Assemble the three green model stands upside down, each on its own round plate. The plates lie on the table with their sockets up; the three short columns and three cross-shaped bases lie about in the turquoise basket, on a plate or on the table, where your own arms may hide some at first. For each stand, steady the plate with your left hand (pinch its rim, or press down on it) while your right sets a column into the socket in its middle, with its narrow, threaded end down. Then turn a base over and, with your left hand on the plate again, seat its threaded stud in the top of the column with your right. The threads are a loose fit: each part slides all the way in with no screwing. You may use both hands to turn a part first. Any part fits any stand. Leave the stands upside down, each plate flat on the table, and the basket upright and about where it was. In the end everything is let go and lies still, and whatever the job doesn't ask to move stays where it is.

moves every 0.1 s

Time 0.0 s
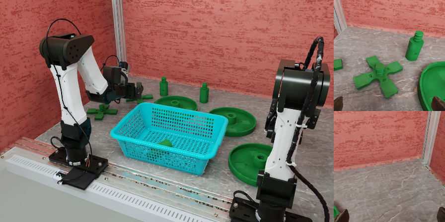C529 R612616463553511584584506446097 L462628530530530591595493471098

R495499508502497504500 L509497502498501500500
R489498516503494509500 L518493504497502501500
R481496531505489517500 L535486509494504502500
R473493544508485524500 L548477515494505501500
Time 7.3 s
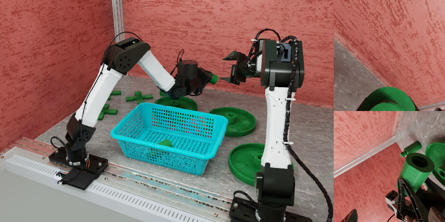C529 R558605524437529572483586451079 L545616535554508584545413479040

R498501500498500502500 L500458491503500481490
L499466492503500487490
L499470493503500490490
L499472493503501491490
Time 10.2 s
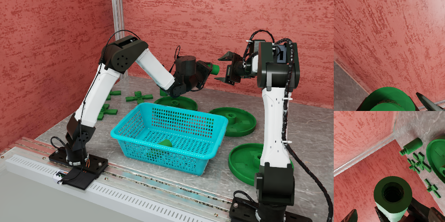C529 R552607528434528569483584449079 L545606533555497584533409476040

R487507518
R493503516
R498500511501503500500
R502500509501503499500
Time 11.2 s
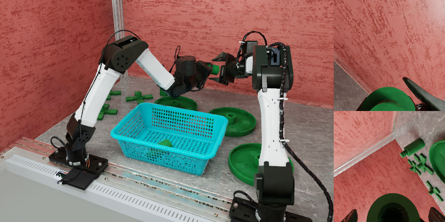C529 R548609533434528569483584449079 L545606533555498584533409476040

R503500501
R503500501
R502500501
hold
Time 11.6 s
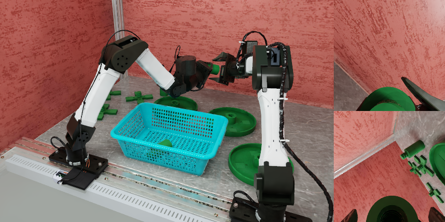C529 R549609533435529570483585450079 L545606533555497584533409476040

hold
hold
hold
R500500499500500501460
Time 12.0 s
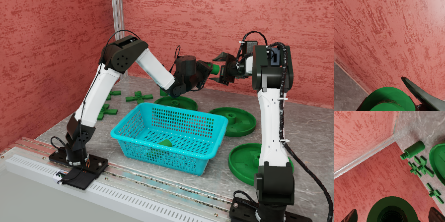C529 R549609533435529571483585450070 L545606533555497584533409476040

R500499499500500501460
R500499499500500501460
R500497499500500500460
R500497499500500500460
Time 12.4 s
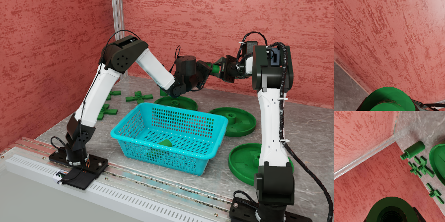C529 R549609533435529571482585450041 L545606533555497584533409476040

R500497499500500500460
R500497499
R500497499
R500497499 L499500500500500500532
R500497499 L499500499500500500532
R500497499 L499500499500500500528
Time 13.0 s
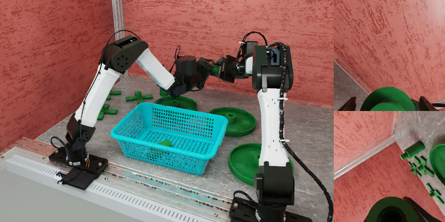C529 R549609533435529571482585450041 L545606533555497584533409476070

R500497499 L499500498
R500497499 L498500498
R500497499 L497500497
R500497499 L493500491
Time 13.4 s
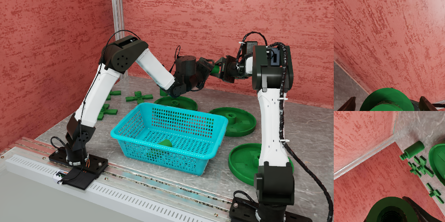C529 R549609533435529571482584449041 L545606533554497584533409476070

R500497499 L490501485
R500497499 L483501476
R500496500 L479494469
R510493502503499497490 L468474472501501500500
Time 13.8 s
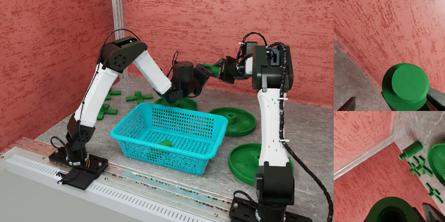C529 R549610533435530570482584448041 L541611526555502583536410478070

R521489504505499493490 L460461477501501503500
R520490509511496481490 L446461485500503511500
R520491513517494471490 L435471492499505520500
R509503515520491461490 L435501503494509533500
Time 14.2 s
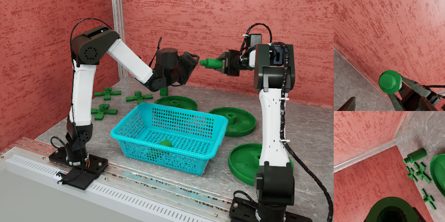C529 R553602535438531572498592460041 L525596522556503583542412476070

R498521516519489455490 L443528510488512543500
R488537517517488451490 L458550513481518548460
R479547516515486449490 L467560513476521550460
R471550513514484448490 L469556510471525544460
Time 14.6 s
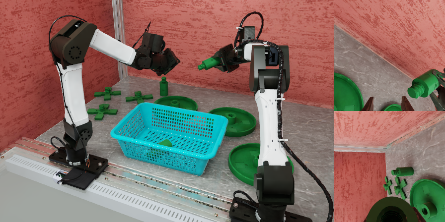C529 R549603539446540574543589483041 L509600532555536575571432481027

R469546511514483447490 L467556506467527540477
R464543509514482447490 L464565497460530534486
R459541507513482447490 L460571487455531528500
R448543501512481448490 L464574474451530518500
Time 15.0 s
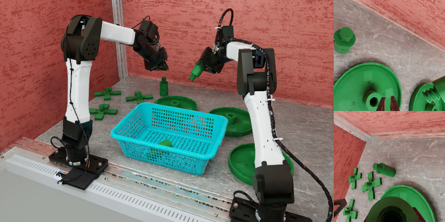C529 R534608540455552572580559508041 L499613542552571547585450482007

R441545497511480449490 L470573465450528509500
R440546492509482453490 L482571459453523502500
R443545491508484457490 L490566458457519497500
R461547494506489466490 L498557461465514494500
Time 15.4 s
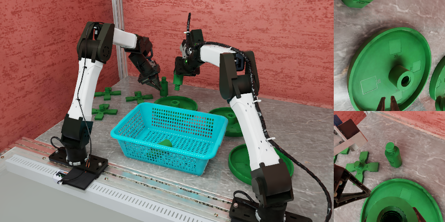C529 R510614535462561570592519533041 L493636538553585504584447487007

R478547498504493474490 L502548467472510492500
R496541504502497483490 L503536474480506493500
R508537508500501489490 L504529480485504494500
R509531509500502494490 L504521484489502495500
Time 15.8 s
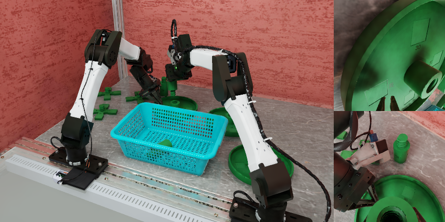C529 R505619533468563571592504538041 L494650532556581486581442491007

R507529509499501496490 L503518487492501496500
R505528508499501497490 L499516486492500498500
R505524508 L496518483491500500500
R505524508 L492522479489500503500
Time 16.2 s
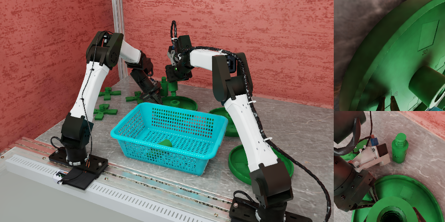C529 R505619533469563571592502538041 L495653533558580485580441491007

R505525507 L490525477488500504500
R504524506498501498490 L490525478488500504500
R504518504 L490524478488500504500
R503508502 L490524478488500505500
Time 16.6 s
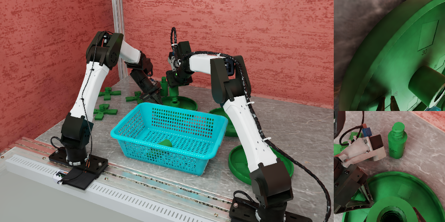C529 R507627534471565570593501537041 L495653533558580485580440492007

R501497501 L490524477488500505500
R499493500 L490524478489500505500
R499494500 L490524478489500505500
R499494499 L490524478489500505500
R499495499 L490524477488500505500
R499495499 L490524477488500505500
R499495499 L490524478489500505500
R499495499 L490524478489500505500
R499495499 L490525477488500505500
R499495499 L490524477488500505500
R499495499 L490524478489500505500
R499496499 L490524477489500505500
R499495500 L490524478489500505500
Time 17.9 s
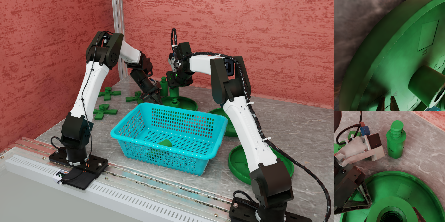C529 R507627535471565570593501537041 L495653533559580485580440492007

R499495500 L490524477488500505500
R499495500 L490525478489500506500
R499495500 L490524478489500506500
R499495500 L490524478489500506500
R499495500 L489524478489500506500
R500496500 L490524478489500506500
R500497500 L490525478489500506500
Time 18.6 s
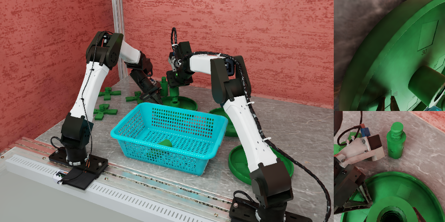C529 R507626535471565570593501537041 L495653533559579485579440492007

R500498500 L489524478489500506500
L489524479489500506500
L489525478489500506500
L489524478489500506500
R500502501 L489524478489500506500
R501504502500501500490 L489524478489500506500
R501511501 L490524478489500506500
R501518500499501499490 L490524478489500506500
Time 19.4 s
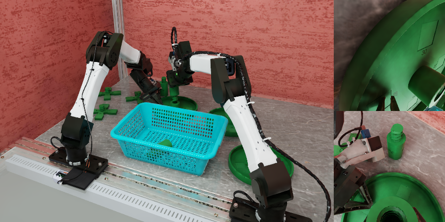C529 R507626535471565570593501537041 L495653533559579485579440492007

R502525499497501498490 L489524478489500506500
R503527498496501498490 L489524479489500506500
R503526498496501498490 L489524478489500506500
R503529497495501498490 L489524478489500506500
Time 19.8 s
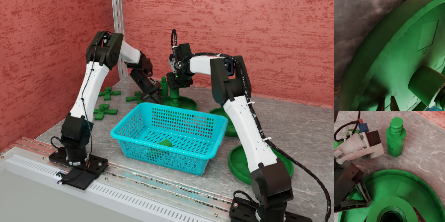C529 R507629534472566570593501537041 L495653533559579485579440492007

R502528499496501498490 L489524478489500506500
R501528499496500498490 L489524478489500506500
R500530501496500498490 L489525478489500506500
R500530503496500498490 L489524478489500506500
R500531503497501499490 L489524478489500506500
R500531504499501500490 L489524478489500506500
R500533501502500501490 L489524478489500506500
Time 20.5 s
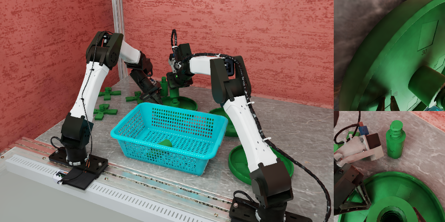C529 R507628535471564571593501537041 L495653533559579485579440492007

R502534498504500502490 L490524478489500506500
R503532493506500502490 L490524478489500506500
R503525492508500503490 L489524478489500506500
R503526491508500503490 L489524479489500506500
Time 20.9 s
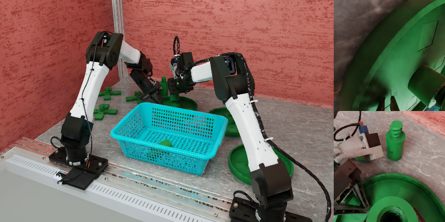C529 R508632534469555578593500537041 L495653532559579484579439492007

R503527490508500503490 L490523480490500505500
R503527491507500503490 L489523481490500506500
R503526492506500503490 L489523481490500506500
R503527493501500501490 L489523481490500507500
